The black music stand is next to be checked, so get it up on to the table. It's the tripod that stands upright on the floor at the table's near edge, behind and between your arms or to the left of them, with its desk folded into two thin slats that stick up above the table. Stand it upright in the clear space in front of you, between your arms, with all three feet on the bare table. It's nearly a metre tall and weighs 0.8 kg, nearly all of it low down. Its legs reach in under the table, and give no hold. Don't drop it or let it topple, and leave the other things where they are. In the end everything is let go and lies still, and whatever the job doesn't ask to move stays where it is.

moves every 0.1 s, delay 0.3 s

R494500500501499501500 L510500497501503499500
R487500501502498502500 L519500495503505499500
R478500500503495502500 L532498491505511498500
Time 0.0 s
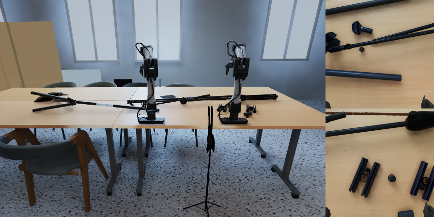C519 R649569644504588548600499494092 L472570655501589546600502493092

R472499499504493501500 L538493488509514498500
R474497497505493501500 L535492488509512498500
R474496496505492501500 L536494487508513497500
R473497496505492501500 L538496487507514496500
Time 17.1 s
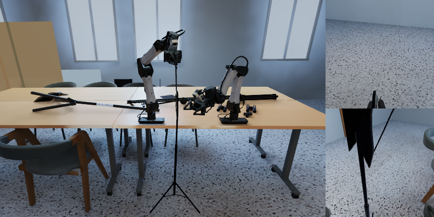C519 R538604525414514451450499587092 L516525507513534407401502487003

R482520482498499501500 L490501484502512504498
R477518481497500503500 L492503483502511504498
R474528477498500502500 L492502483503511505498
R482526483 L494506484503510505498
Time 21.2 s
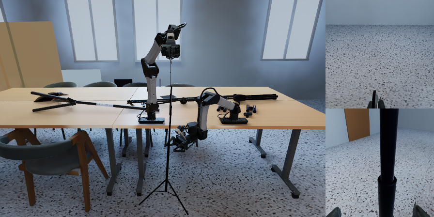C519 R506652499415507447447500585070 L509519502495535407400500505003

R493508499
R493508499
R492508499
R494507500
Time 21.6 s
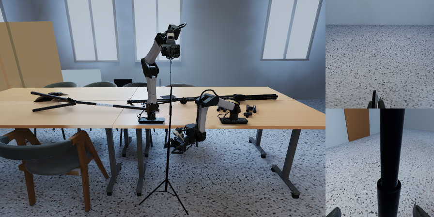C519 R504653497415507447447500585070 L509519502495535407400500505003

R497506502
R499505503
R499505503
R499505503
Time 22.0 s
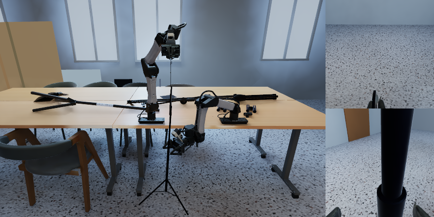C519 R502654496415507447447500585070 L509519502495535407400500505003

R499505503
R499504503
R499503503
R499502501
hold
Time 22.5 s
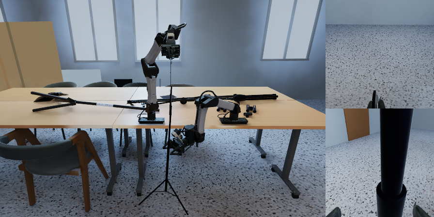C519 R502655497415508447447500585070 L509519502495535407400500505003

hold
hold
hold
R500499500500501500460
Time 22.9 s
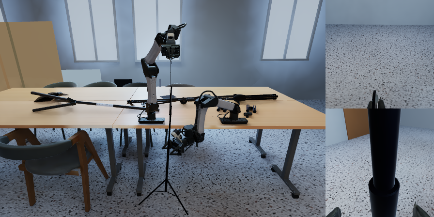C519 R502656497415509447447500585070 L509519502495535407400500505003

R500500500500501500460
R500500500500501500460
R500500500500501500470
R502500498500500500485
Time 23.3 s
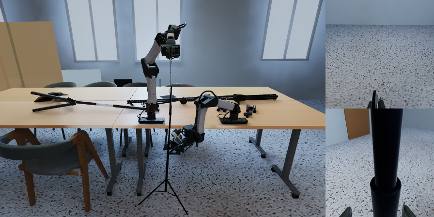C519 R502656497416509447447500585030 L509519502495535407400499505003

R501500499499500499487
R501500500499500499487
R501500499499500499487
hold
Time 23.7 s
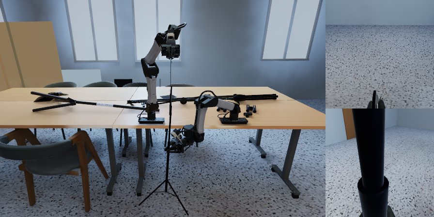C519 R501656498415508448448499585015 L509519502495535406400500505003

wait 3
L500500501500499500540
L500500501500499500540
R501496499 L502504501502498500540
R496480498498500505490 L508509498503497500540
R491468497497500508490 L511511496504496500540
R490466496497500509490 L511511496504496500522
R491468496498500509490 L510511496504497500507
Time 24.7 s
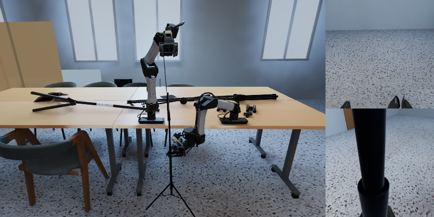C519 R505665499417518448447503585015 L506516503492531405400500509069

R491471496499500508490 L508510496503498501500
R492475496499500506490 L506508497
R492476496499500506490 L503504499
R493477496498500505490
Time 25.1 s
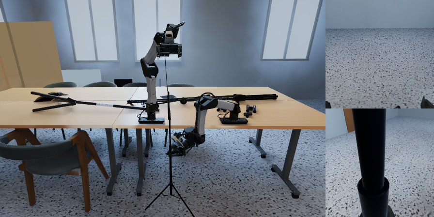C519 R504663499416515448447502585015 L507517502494533406400500506091

R494481497498500504490 L501501512
R496487497498500503490 L501501523501499500500
R498495499 L494502535501498499500
L485497543499498497500
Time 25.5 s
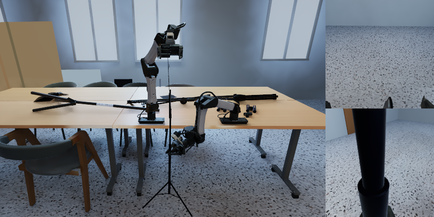C519 R503658498416512447447500585015 L509519502496535406400499504091

R501505501 L479496548498498496500
R502505500 L481493533497500496500
R502499501 L481498529498499497500
R502492502 L482507530501497500500
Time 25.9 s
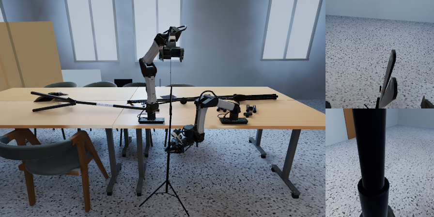C519 R502656497415509447447500585015 L510523514503539408400497496091

R502488502 L482510533502495501500
R504474502 L482504529500495498500
R506464503 L484502524500496497500
R506466503 L489503518501497498500
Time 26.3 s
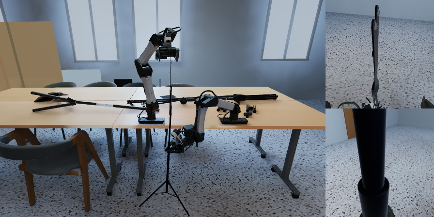C519 R501654497416509447447500585015 L506525525508541409401497490091

R506465503 L495503510
R507465504 L498501504
R509466505502500497490 L498501502
R508477505502500497490 L498500502
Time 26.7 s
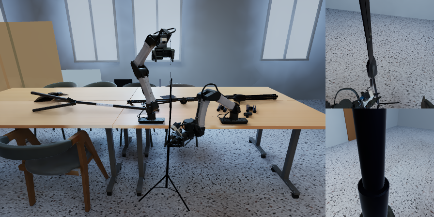C519 R501643497415508447447500585015 L502525531512541410401499486091

R508476504 L498500502
R509473504 L497499502
R510468505 L497499501
R509474505 L497499501
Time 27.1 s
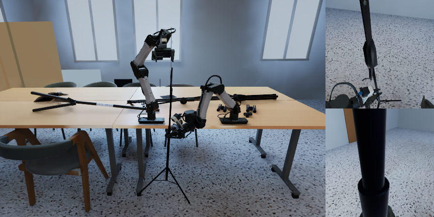C519 R502628497415508447447500585015 L503526531513542410401500485091

R509471504 L498499501
R509470503 L498499500
R511468503
R510477503
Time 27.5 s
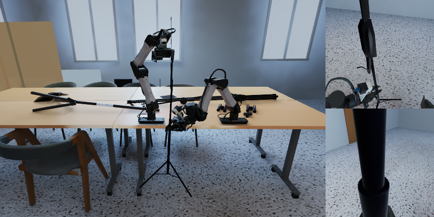C519 R503616498416508447447500585015 L502526532513542410401500485091

R510476502500500499490
R510474502
R511471502
R509476501
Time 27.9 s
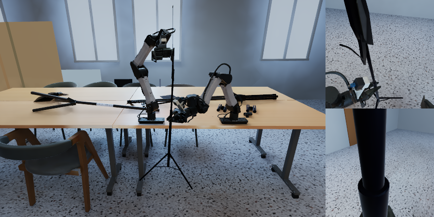C519 R505604499416508447447500585015 L502526532513542410401500486091

R509469500500499501490
R508464500
R509457500
R506461498
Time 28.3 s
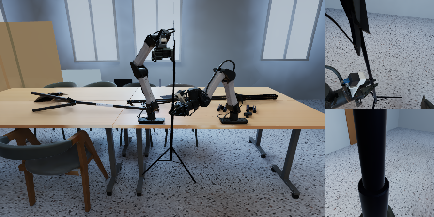C519 R508594500416510447446500584015 L502526532513542410401500486091

R506454497498499503490
R507449497497499504490
R510446498498499503490
R507455497497499503490
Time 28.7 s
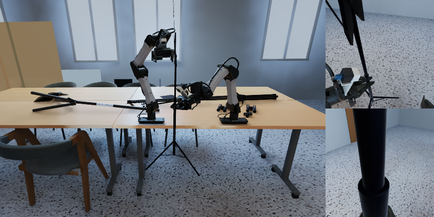C519 R511585501417513447446500584015 L502526532513542410401500486091

R508455498498499503490
R509455499498499503490
R513454501
R511460499498499502490
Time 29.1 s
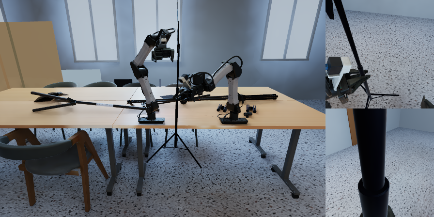C519 R514571502417512446445500584015 L502526532513542410401500486091

R513457501498499503490
R515456503498499503490
R518454505498499502490
R514462503498499502490
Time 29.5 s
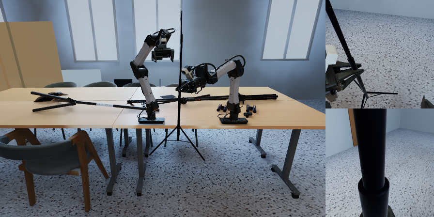C519 R519561503417512445445500583015 L502526532513542410401500486091

R516463504498499503490
R520465507498499502490
R525467510
R519473507
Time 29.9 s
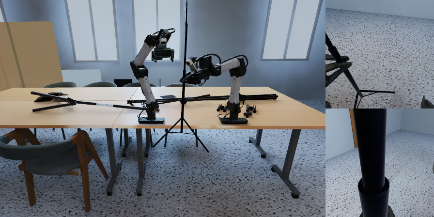C519 R525549506418511444444500583015 L502526532513542410401500486091

R520475510
R521477513
R526480518
R520487513
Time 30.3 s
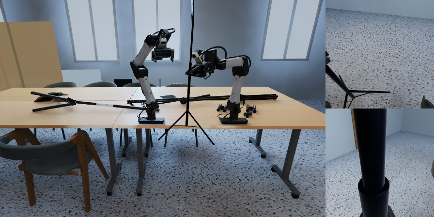C519 R532542510418511444444500583015 L502526532513542410401500485091

R517493515500501500490
R516502518501502499490
R518510522502503497490
R510517516503503495490
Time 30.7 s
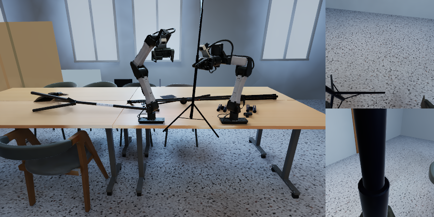C519 R544530518418505444444500583015 L502526532513542410401500485091

R505521519503504494490
R502523522503506494490
R505524527504507494490
R501523519503505494490
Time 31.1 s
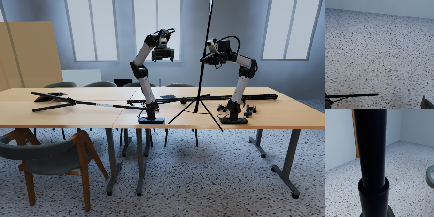C519 R555526526417502445445500583015 L502526532513542410401500485091

R499521521503506494490
R497521523503508494490
R500524528503509493490
R495525519503507493490
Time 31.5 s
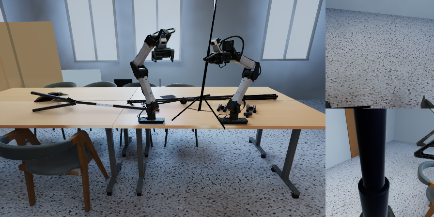C519 R562525537413501450450500587015 L502526532513542410401500485091

R492523520503509493490
R490523523503510492490
R492525530503513491490
R489524523503510492490
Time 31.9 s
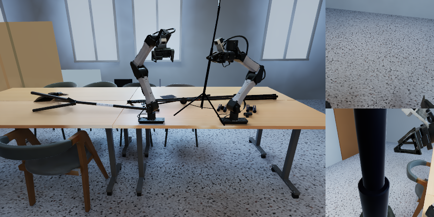C519 R568525547410500457457500590015 L502526532513542410401500485091

R487521523502511493490
R485521526502513492490
R486524530502515491490
R485525533501517490490
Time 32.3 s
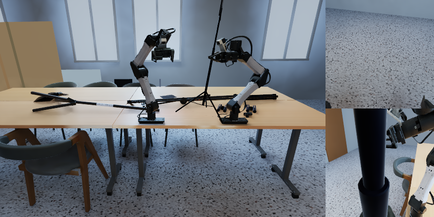C519 R574525560404499471471500596015 L502526532513542410401500485091

R483522536500518491490
R480521529500515491490
R479521532500516491490
R476523536499518490490
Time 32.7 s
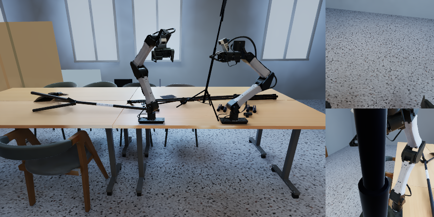C519 R580526573400499491491500600015 L502526532513542410401500485091

R475522530498515490490
R475522534498515490490
R474522541497518490490
R473522537497515490490
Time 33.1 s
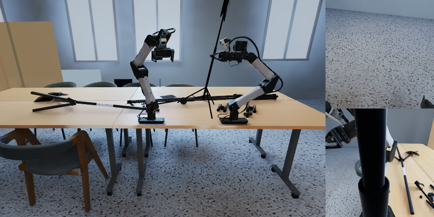C519 R582525582400498509509499600015 L502526532513542410401500485091

R468523539497514490490
R463523545496515491490
R461524549496516491490
R456527551495514490490
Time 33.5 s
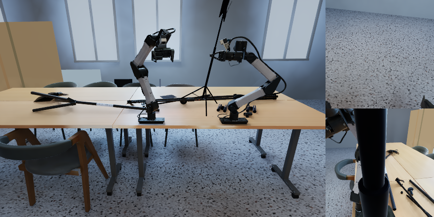C519 R584525592404497529529499596015 L502526532513542410401500485091

R454530553494513489490
R453530556494513490490
R459529546494510490490
R457531543494507491490
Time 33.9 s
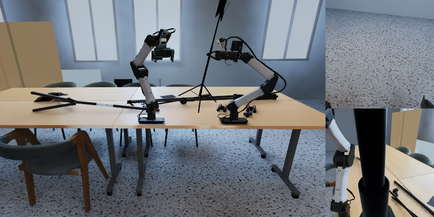C519 R579524604410497543543499590015 L502526532513542410401500485091

R454533543494506491490
R449532547495506493490
R456532540495505492490
R458544537494504491490
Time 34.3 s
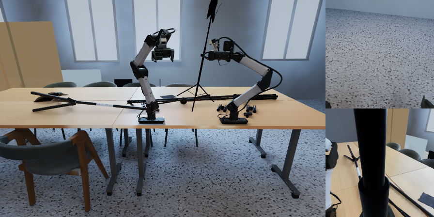C519 R570526614413499550550500587015 L502526532513542410401500485091

R458553535494503491490
R456555536494503492490
R462552531494503491490
R471553525494502491490
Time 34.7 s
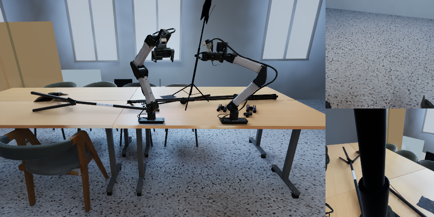C519 R561529622415498552552500585015 L502526532513542410401500485091

R478552520494502492490
R480549518495502493490
R482546517495502493490
R484542516495502493490
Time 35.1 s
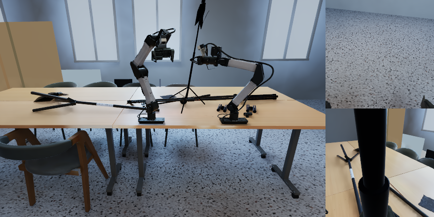C519 R555537626415500552552500585015 L502526532513542410401500485091

R485538514495502493490
R486536514495502494490
R487535513496502494490
R488535513496502494490
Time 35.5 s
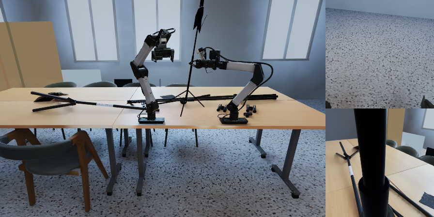C519 R554543627415501552552500585015 L502526532513542410401500485091

R488535513496502494490
R489532512496502494490
R490528512496502494490
R490525511496502495490
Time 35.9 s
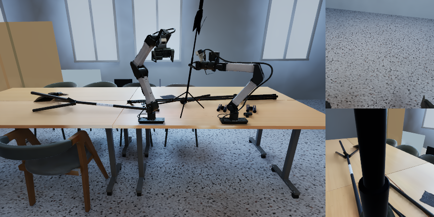C519 R553546628415502552552500585015 L502526532513542410401500485091

R490524511496502495490
R490524511496502495490
R490524511496502495490
R491523511496502495490
R493520509496502495490
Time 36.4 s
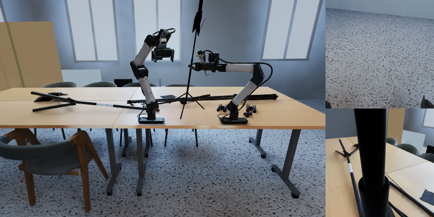C519 R553547628415502552552500585015 L502526532513542410401500485091

R496513506498501497490
R498509504498501498490
R498509503498501498490
R498508502498500498490
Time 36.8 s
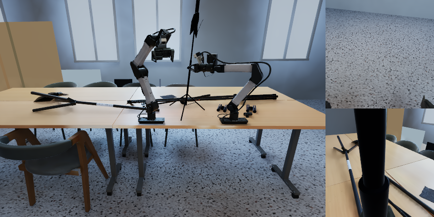C519 R551551630415505553553499585015 L502526532513542410401500485091

R499508502
R499508502
R499507502
R499507501
R498507501
R498507500
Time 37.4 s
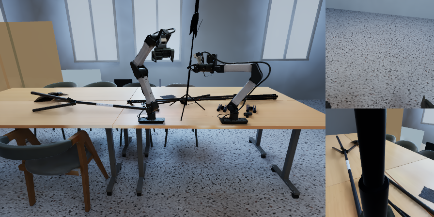C519 R551551630416505554554499584015 L502526532513542410401500485091

R499506500
R499506500
R499506500
R499506500
R499506500
R499505500
R499505500
R499505500
R499505500499500499540
R499505500499500499540
R499503500499500499540
R500500498501500499540
R500498498502500500531
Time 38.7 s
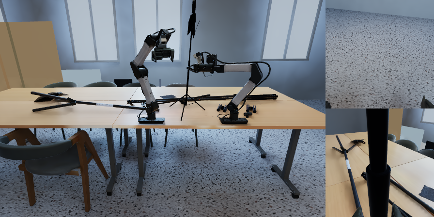C519 R551552631416506554554501584040 L502526532513542410401500485091

R500497499502500500511
R500498499
R500498499
R500498499
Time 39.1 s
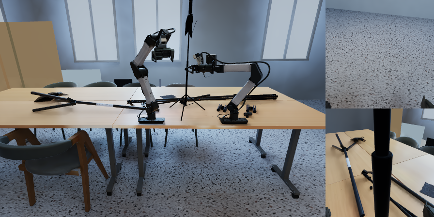C519 R551553631416507554554502584091 L502526532513542410401500485091

R500498499
hold
R511498493
R520499486
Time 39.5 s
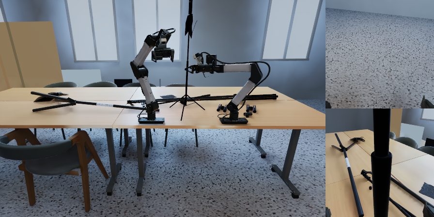C519 R551553631416507554555501584091 L502526532513542410401500485091

R531497479
R534494478
R530496480
R524499484
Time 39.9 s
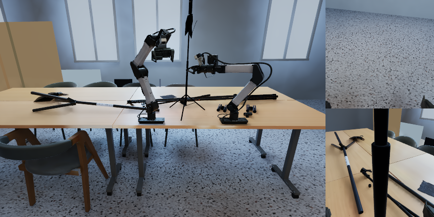C519 R556553628417508555555500584091 L502526532513542410401500485091

R516502489
R512502492
R511502493
R511502493
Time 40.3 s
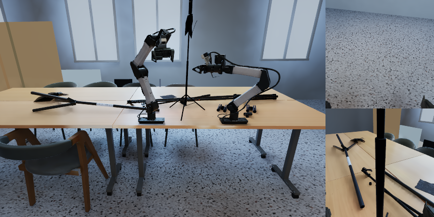C519 R565552622416505555555500584091 L502526532513542410401500485091

R509501493
R508502493
R507502493
R507504494
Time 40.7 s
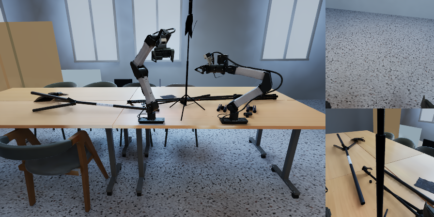C519 R569551619416505555555500584091 L502526532513542410401500485091

R507502495
R505502496
R502501497
R501502498
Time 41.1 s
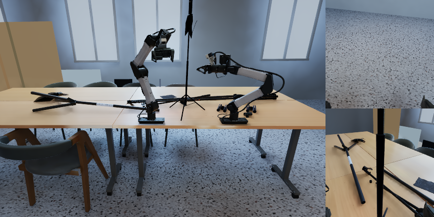C519 R572551617416505555555500584091 L502526532513542410401500485091

R501502499
R501502499
R500502498
R500501498
hold
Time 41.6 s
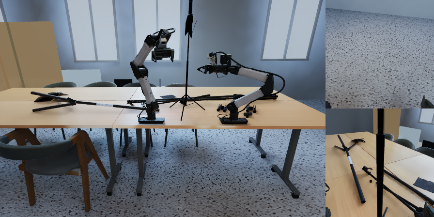C519 R572551617416505555555500584091 L502526532513542410401500485091

hold
hold
hold
hold
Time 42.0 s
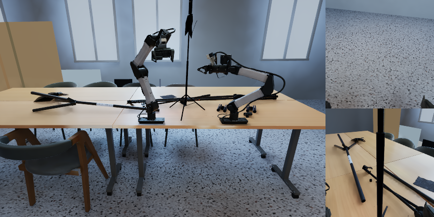C519 R573551617416505555555500584091 L502526532513542410401500485091

hold
hold
hold
hold
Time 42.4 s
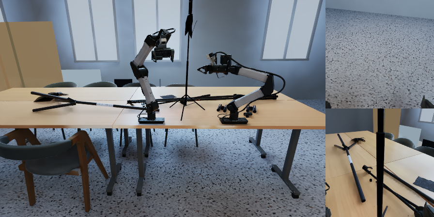C519 R573551617416505555555500584091 L502526532513542410401500485091

hold
hold
hold
